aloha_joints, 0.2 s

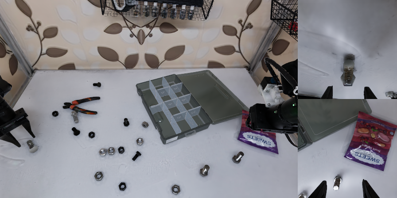R joints -8 74 58 -50 1 0, 296 -345 142, 40 -6 -91, -14 -99 0, 49. L joints 19 125 96 -83 10 -23, 320 390 48, -27 -28 -92, 70 -72 1, 41. Camera 10 -13 571, 68 -2 -74, -3 -100 0
[0.330, 2.174, 1.681, -1.447, 0.176, -0.395, 0.44, -0.131, 1.300, 1.020, -0.873, 0.011, 0.006, 0.52]

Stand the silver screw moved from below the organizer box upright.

[0.327, 2.197, 1.665, -1.415, 0.164, -0.385, 0.44, -0.131, 1.300, 1.020, -0.873, 0.011, 0.006, 0.53]
